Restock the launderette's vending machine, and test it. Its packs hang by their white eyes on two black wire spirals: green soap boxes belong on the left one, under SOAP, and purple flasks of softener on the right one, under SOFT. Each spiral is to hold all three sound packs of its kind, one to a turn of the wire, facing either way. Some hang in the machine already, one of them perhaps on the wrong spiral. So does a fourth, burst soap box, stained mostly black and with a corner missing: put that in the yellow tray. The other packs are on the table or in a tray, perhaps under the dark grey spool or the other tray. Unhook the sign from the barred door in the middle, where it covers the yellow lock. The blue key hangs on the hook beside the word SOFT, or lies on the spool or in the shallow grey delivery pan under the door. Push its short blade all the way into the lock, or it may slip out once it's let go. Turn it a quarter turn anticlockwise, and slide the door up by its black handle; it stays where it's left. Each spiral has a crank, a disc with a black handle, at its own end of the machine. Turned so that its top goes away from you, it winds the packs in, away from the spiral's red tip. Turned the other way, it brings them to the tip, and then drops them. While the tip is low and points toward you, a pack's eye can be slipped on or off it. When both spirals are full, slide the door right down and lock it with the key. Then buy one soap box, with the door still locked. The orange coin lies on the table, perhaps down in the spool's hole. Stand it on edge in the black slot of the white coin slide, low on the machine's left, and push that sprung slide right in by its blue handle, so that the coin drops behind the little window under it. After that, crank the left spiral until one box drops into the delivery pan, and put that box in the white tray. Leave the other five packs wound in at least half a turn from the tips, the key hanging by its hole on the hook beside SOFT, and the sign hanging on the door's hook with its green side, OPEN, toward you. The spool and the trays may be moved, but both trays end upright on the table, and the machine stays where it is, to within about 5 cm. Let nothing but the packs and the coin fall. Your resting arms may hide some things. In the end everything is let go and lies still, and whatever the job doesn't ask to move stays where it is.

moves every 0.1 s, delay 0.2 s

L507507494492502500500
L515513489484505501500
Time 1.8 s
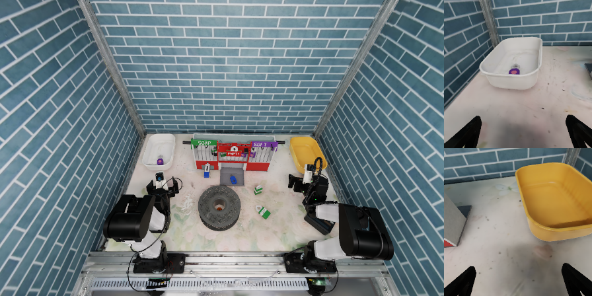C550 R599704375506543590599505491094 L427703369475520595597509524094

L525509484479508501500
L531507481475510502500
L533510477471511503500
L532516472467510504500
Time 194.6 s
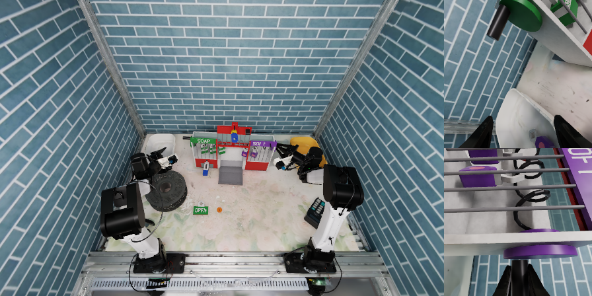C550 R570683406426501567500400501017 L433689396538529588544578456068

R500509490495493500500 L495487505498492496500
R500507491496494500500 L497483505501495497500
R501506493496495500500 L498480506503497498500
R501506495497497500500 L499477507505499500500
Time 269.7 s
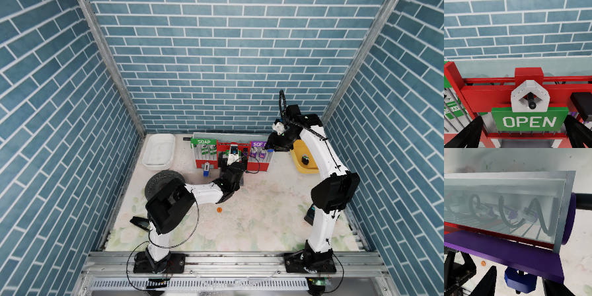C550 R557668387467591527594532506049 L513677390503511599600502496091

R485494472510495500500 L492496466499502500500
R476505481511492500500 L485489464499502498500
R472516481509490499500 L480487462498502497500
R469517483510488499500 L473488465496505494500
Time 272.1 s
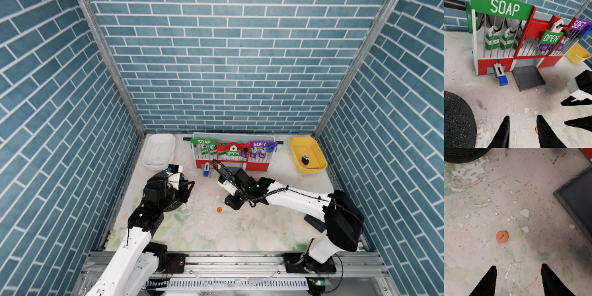C550 R505702340457586527558504581049 L469675348552539576585467459030

R490511494504495500500 L499499499503500501500
R492511494503496500500
R494510494503496500500 L499502501
R494510494502496500500
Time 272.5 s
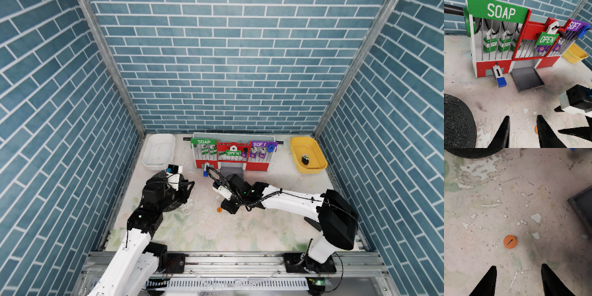C550 R502704338456586527554502584049 L469674348552537577585469457030

R495511493502496499500 L500499502
R495511494502497499500 L500498502
R496509495502498500500 L499499502
R497506497 L499499501
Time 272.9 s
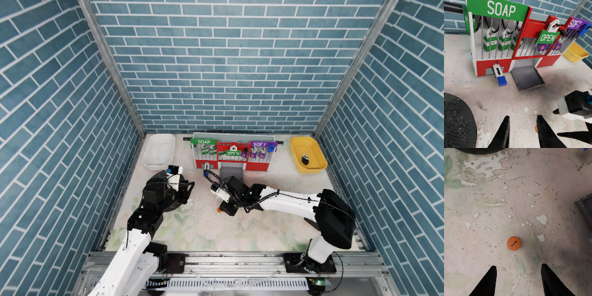C550 R501706336456586526551500586049 L469675348552537577585469457030

R499504498
R500505498
R500505498
R500505498
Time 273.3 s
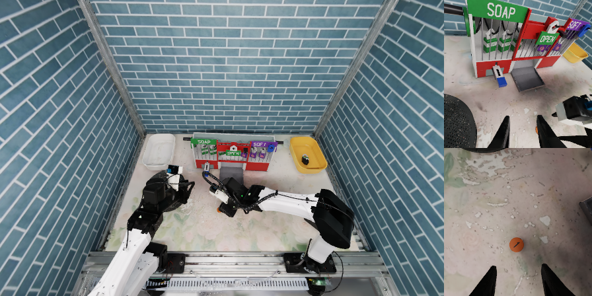C550 R500707336456586526550500586049 L469675348552537577585469457030

R500503498
hold
hold
hold
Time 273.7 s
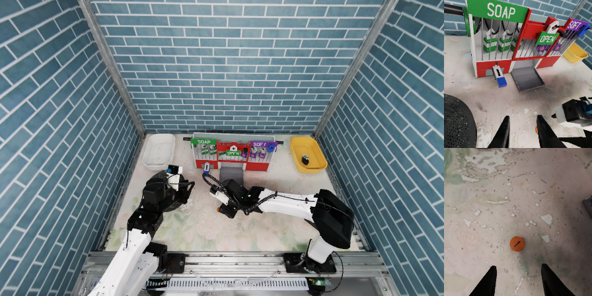C550 R500708335456586526550499587049 L469675348552537577585469457030

hold
hold
hold
R497509501501500501500
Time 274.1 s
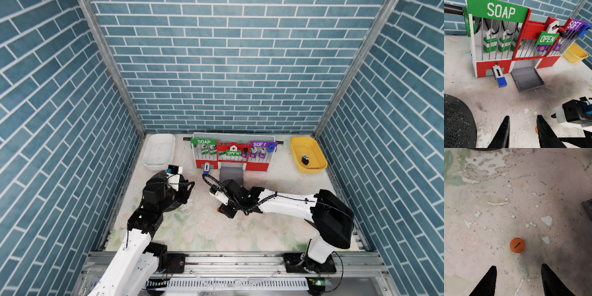C550 R500708335455585527550499587049 L469675348552537577585469457030

R494518503502500503500
R492525503
R491527504500500501500
R490521505
R491514505
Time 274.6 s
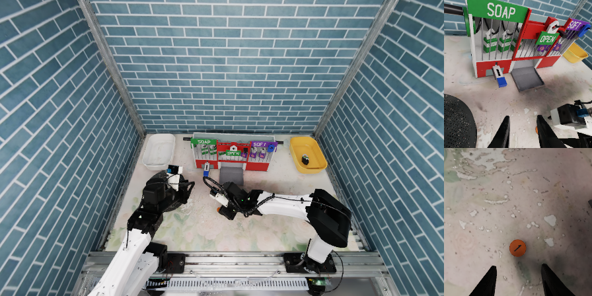C550 R500715335455585527550499587049 L469675348552537577585469457030

R492511504
R494510503500500500500
R496512502
R497513501
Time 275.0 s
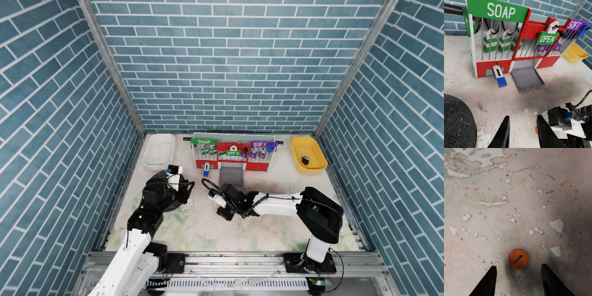C550 R497718336454584528550499587049 L469675348552537577585469457030

R496511502
R495511502499500499500
R497509502
R497506501
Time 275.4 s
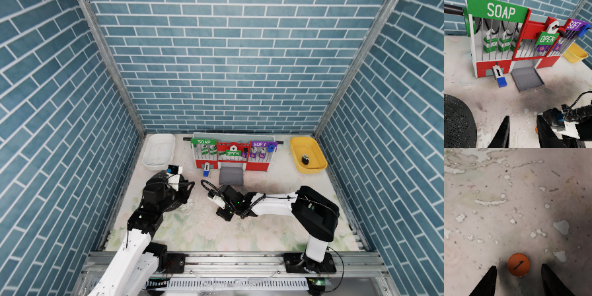C550 R497721337455585527550499587049 L469674348552537577585469457030

R496501502
R496501502
R496501502
R496501502
R497501502
R498501501
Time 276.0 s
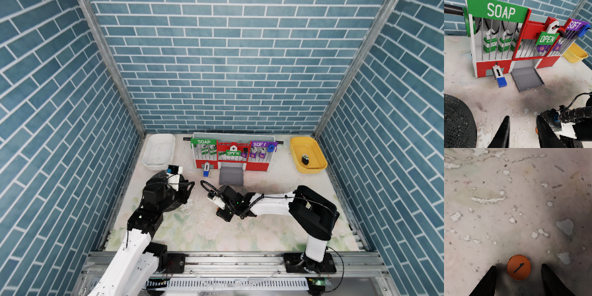C550 R497723337455585527550499587049 L469674348552537577585469457030

R499501500500500500460
R500501500500500500460
R501501500500500500470
R501501500500500499476
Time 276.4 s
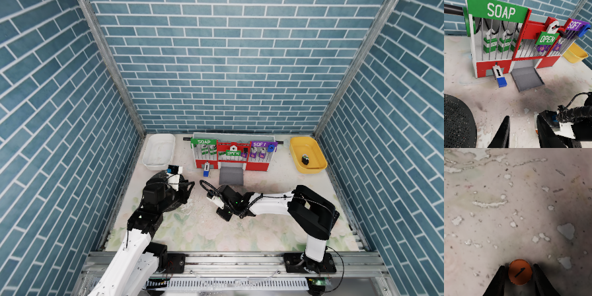C550 R496723337455585527550499587025 L469674348552537577585469457030

R501501500500500500476
R501501500500500500476
hold
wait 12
R502501499
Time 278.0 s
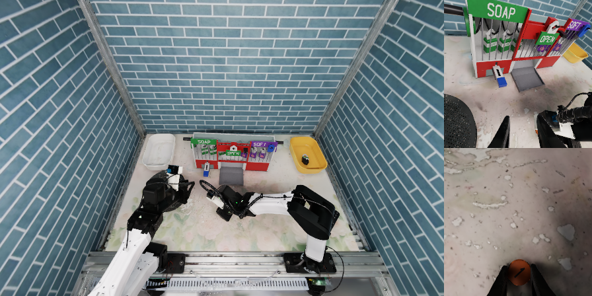C550 R496723337455585527550499587025 L469674348552537577585469457030

R502501499
R502501499
R502501499
R502501499
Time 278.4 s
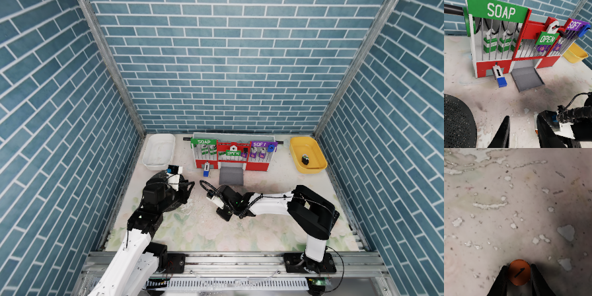C550 R496723337454585527549499587025 L469674348552537577585469457030

R502501499
R502501499
R502501499
R502501499
R504487497499500498490
R506474495498500497490
R504459497500497500490
R496445503504494506490
R487439508507493511490
R483441511511488516490
R485447512513485518490
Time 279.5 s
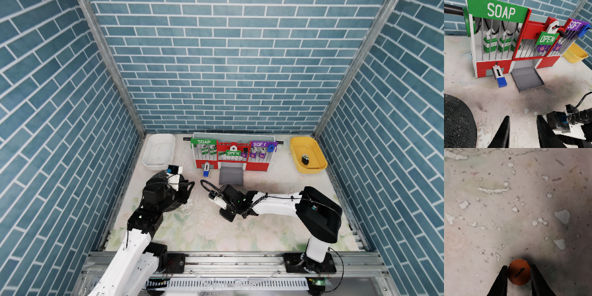C550 R499716334457587525546498589025 L469674348552537577585469457030

R488451512515481519490
R489453510516479521490
R486452509517478522490 L507502497495501498500
R484449509518477523490 L513504493489502496500
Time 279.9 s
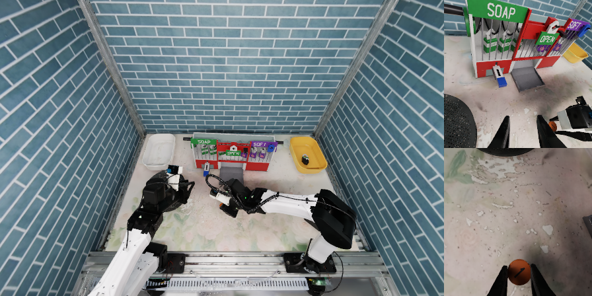C550 R500707337443578525531493595025 L469675348552537577585469457030

R483446508518476524490 L523502489483504492500
R485445507519475524490 L530497487480505490500
R486445506519475524490 L533490486480505487500
R488446504519475524490 L534489485479505486500
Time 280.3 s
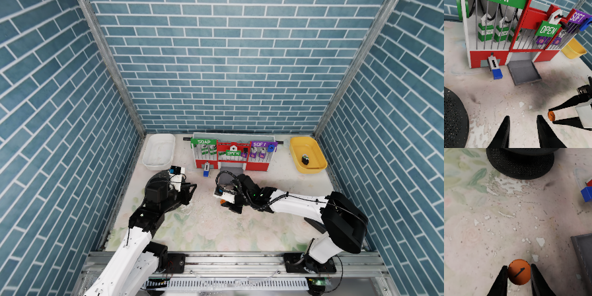C550 R500701338430568521516486598025 L473677345556545570582459460030

R488447503519476523490 L533491485479505487500
R490450502517477522490 L531492486480505487500
R490452501516480520490 L527492488483505489500
R492454500515481519490 L523491489486504490500
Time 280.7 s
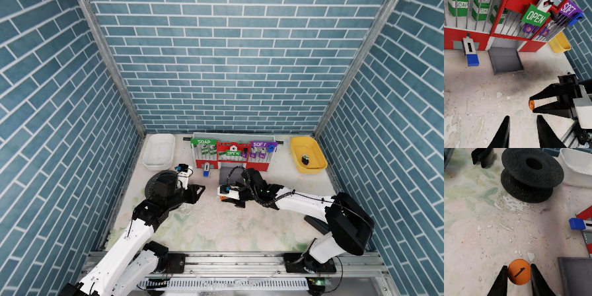C550 R500694340418555514500475597025 L483676341564551558575443467030

R493456500514483517490 L520490491489504491500
R494458501514485516490 L518490492491503492500
R494460501513487515490 L516490494493503494500
R493461503512488514490 L513490495495503495500
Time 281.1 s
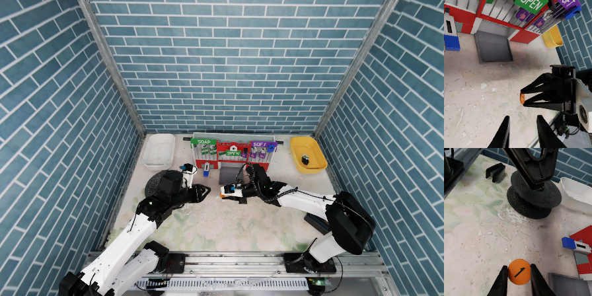C550 R501689340412546506489467594025 L487676339568553551571434474030

R494462505512489514490 L510490497497503496500
R495463508512490513490 L508490497499503497500
R494465509511492512490 L507491497499503498500
R493468507509494510490 L507491497500503498500
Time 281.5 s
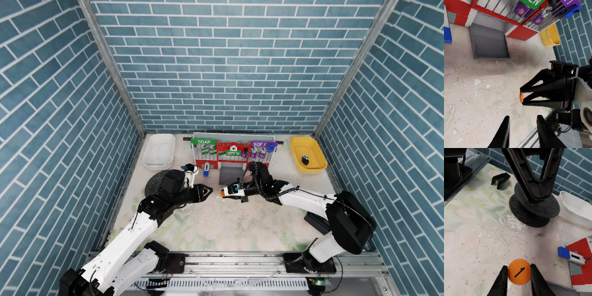C550 R502686340408540501484460590025 L489676339569553549569432477030

R492471506508495509490 L507491497500504498500
R492473505506496508490 L506492498500503498500
R492473506506497508490 L504496499
R492474506505497508490 L502499499
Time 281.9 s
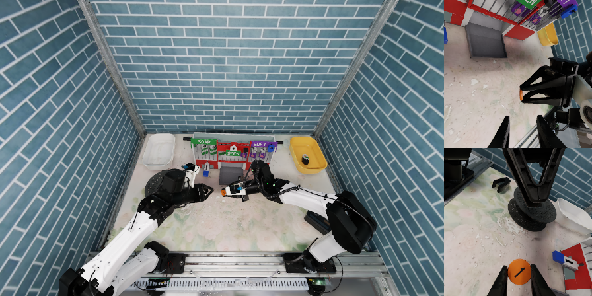C550 R502685340408539500482457588025 L490674338571552547568430476030

R493477506505498507490
R496485504503499504490
R499494501
hold
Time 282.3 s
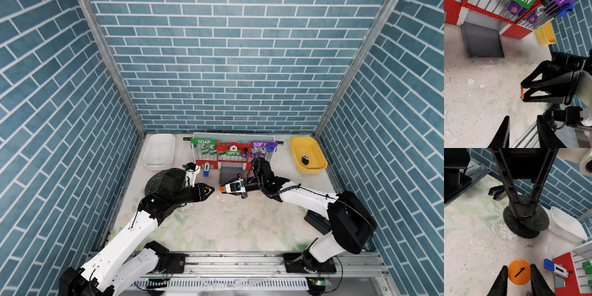C550 R500679342405532500483451586025 L491673338572552546567430475030

hold
hold
L508502506502500500500
L514504511503500499500
L515504514504499499500
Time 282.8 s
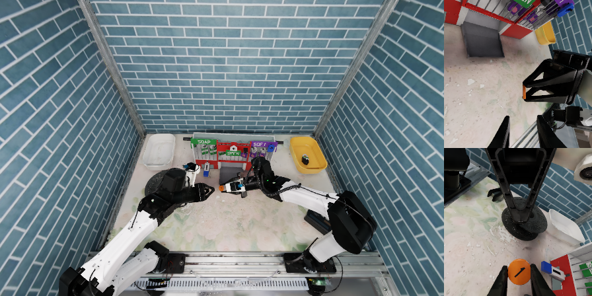C550 R500678342405532499483451586025 L491674338572552546567430475030

L512503516505498499500
L510504515505497499500
L509506513504497499500
L505506511503497499500
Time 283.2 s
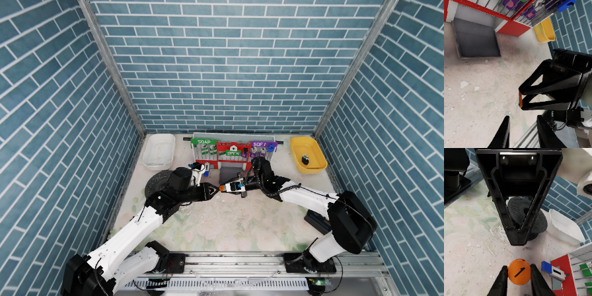C550 R500678342405532499483451586025 L496676340573552544566430473030

L503507509502497500500
L502509507501497501500
L503512506
L503512506
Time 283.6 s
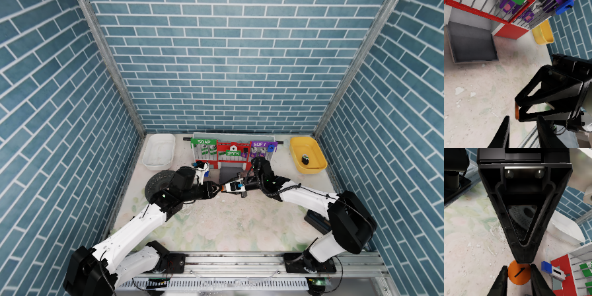C550 R500678342405532499483451586025 L499676342573551545566430473030

L502511506
L500510506
L499508505
L498507504
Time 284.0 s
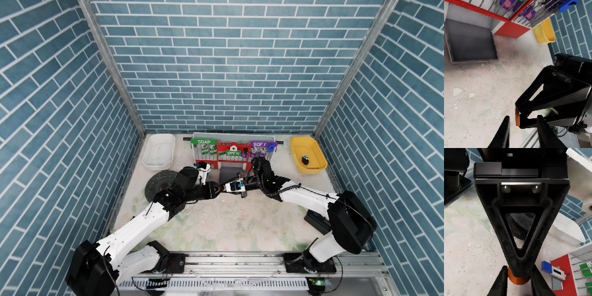C550 R500679342405532499483452586025 L501678342573552544566430473030

L497507503
L497507503
L497507503
L497505503
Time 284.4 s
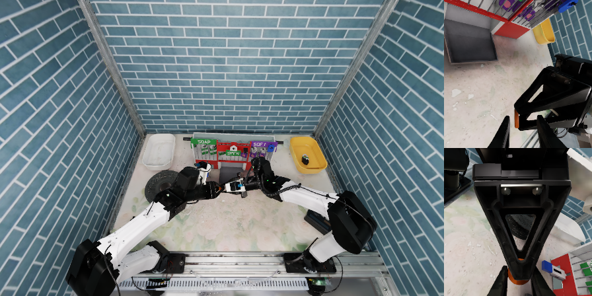C550 R500679342405533500483452586025 L501678342573551545566430473030

L499502503
L499500502500500500470
L499500501500500500470
L500501500499500500488
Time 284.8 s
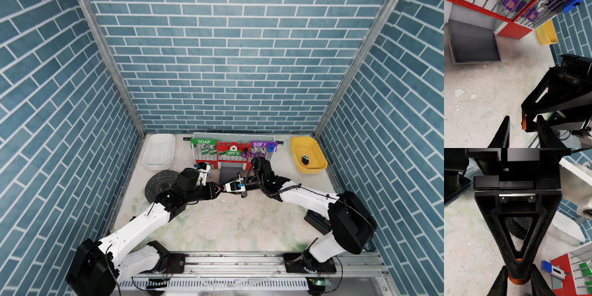C550 R500678342405533500483452586025 L500680343572551546567430474012

L501500498
L501500499
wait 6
R499501500500500500514
R499501500500500500514
R499500500500500500512
